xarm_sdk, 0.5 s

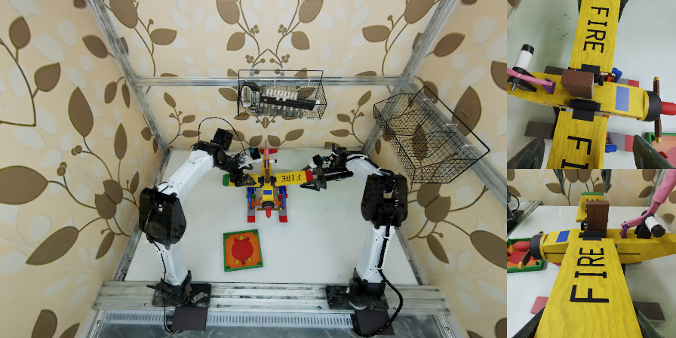R 401 -145 173, -2 96 -29, 100 1 -1, 62. L 385 62 219, 12 -69 -71, -99 -17 0, 75. Camera -124 31 871, 64 3 -77, 2 -100 -2
right.set_servo_cartesian([400.8, -145.5, 173.3, -177.6, -73.0, 88.5])
right.set_gripper_position(557)
left.set_servo_cartesian([384.8, 61.6, 219.4, -179.9, -44.5, -80.4])
left.set_gripper_position(673)

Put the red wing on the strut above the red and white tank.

right.set_servo_cartesian([400.1, -145.4, 170.0, -177.9, -75.2, 88.7])
right.set_gripper_position(536)
left.set_servo_cartesian([384.6, 61.8, 219.2, -179.8, -44.5, -80.4])
left.set_gripper_position(668)
